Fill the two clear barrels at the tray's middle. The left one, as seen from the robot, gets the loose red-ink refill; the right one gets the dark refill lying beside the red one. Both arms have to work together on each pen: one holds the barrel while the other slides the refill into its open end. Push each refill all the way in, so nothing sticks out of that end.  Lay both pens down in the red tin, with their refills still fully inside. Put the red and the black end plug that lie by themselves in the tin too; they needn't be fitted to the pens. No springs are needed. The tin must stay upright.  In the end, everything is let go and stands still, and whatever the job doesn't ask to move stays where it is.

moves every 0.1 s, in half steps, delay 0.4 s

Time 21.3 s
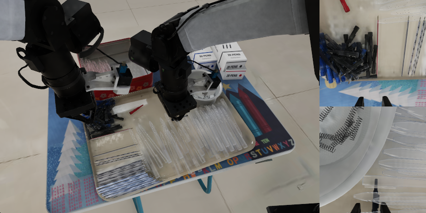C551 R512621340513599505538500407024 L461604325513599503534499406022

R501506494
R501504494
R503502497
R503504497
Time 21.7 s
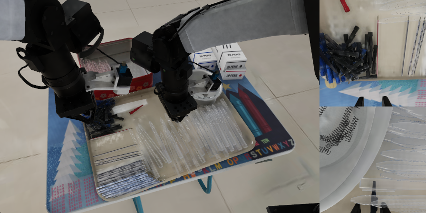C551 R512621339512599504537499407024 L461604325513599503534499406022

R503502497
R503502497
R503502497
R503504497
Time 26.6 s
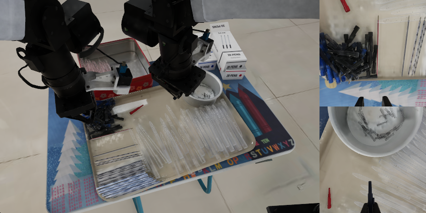C551 R510600341512597518578502437006 L461604325513599503534499406022

R424464587533438498495
R420464592535440498495
R419468598537440501495
R417468599537440501495
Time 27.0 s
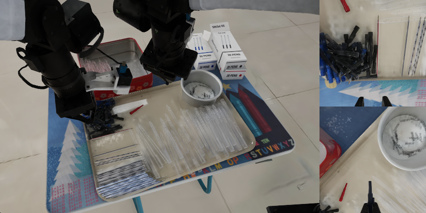C551 R505595349508595529592504461006 L461604325513599503534499406022

R418466604537442501495
R415462605538442503495
R414462601536446504495
R418466595534450506495
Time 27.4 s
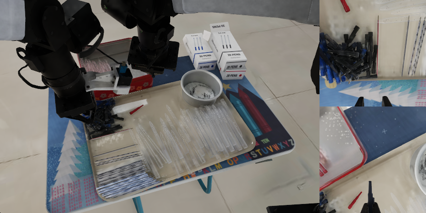C551 R495598359501593537600502493006 L461604325513599503534499406022

R417472589531458507495
R418478583527464508495
R427488573524470510495
R435496565522476511495
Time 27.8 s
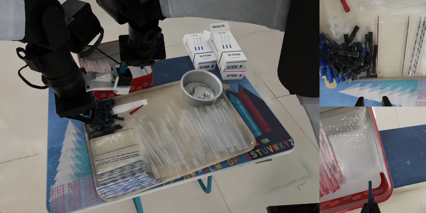C551 R486601371493589545598499518006 L461604325513599503534499406022

R451502552518484510495
R456498545518488512495
R459490542519492515495
R463476536519494515495
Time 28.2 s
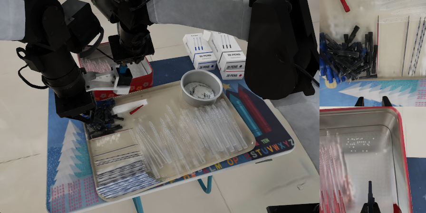C551 R479607379487588547595496532006 L461604325513599503534499406022

R467478533517496514495
R470484530516496512495
R475490527514498512495
R475492527514498512495
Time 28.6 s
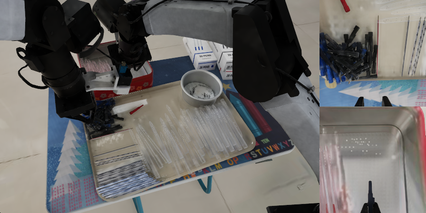C551 R477613381486587547593496535006 L461604325513599503534499406022

R475488527514498512495
R475480527514498512495
R475478527514498512495
R475480527514498512495
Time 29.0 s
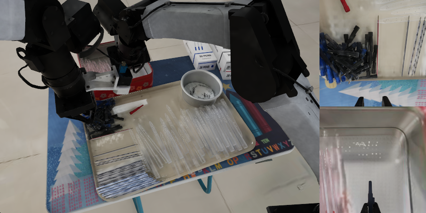C551 R476616381485587548593496536006 L461604325513599503534499406022

R476480525514498512495
R477478525514498512495
R477472525514498512495
R476468525514498512495
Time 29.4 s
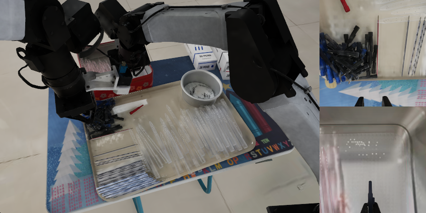C551 R476618382485586548593497536006 L461604325513599503534499406022

R476464525514498512495
R476464525514498512495
R478466524512498509495
R483470519510498509495
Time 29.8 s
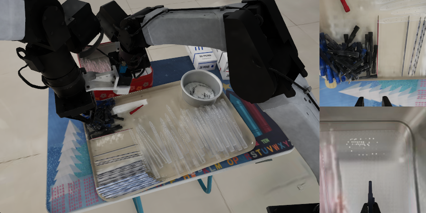C551 R476619382485586548593497536006 L461604325513599503534499406022

R488474516507500506495
R494484509
R497490503
hold
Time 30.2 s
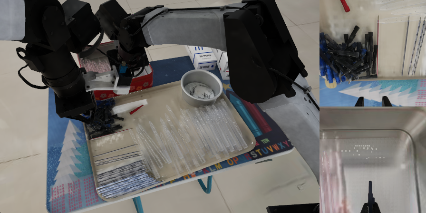C551 R474617384481584551593498536006 L461604325513599503534499406022

R505506497
R505506497
R505506497
R505506497
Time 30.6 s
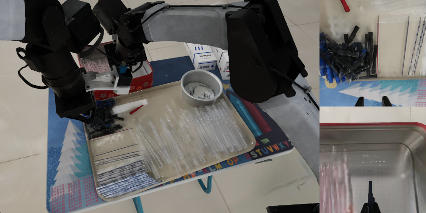C551 R473614385479582553593500536006 L461604325513599503534499406022

R503506497
R503504497
R502504499
hold
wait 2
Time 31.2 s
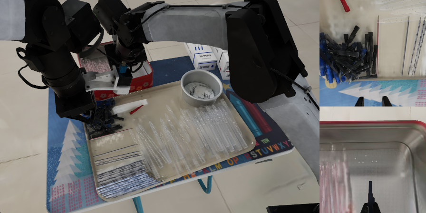C551 R473615385480583553593500536006 L461604325513599503534499406022

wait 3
R500506500
R498512500
R498518500
R500524500
R500520500502500500514
R500516500502500500509
R498510500501500502506
R498504501
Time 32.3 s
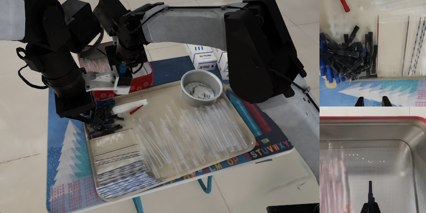C551 R473616385481583552593499536006 L461604325513599503534499406022

R498506501
R500504500
hold
hold
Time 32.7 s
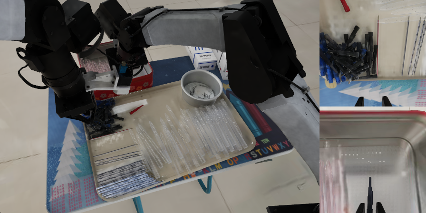C551 R473618385481583553593499536014 L461604325513599503534499406022

R496494501
R495482503
R498476501
R498454501
